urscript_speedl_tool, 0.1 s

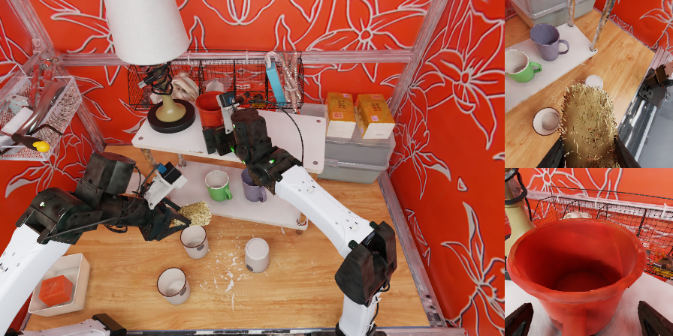R -82 504 577, -47 23 86, 88 0 48, 94. L -161 557 329, 67 68 30, 57 -22 -79, 42. Camera 882, -1 76 64, 100 1 0

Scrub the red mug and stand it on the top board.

speedl(in_tool([0.002, 0.005, -0.156, -0.09, 0.00, 0.01]), a=5) # right
rq_move(0) # right
speedl(in_tool([0.000, 0.000, 0.000, 0.00, 0.00, 0.00]), a=5) # left
rq_move(168) # left
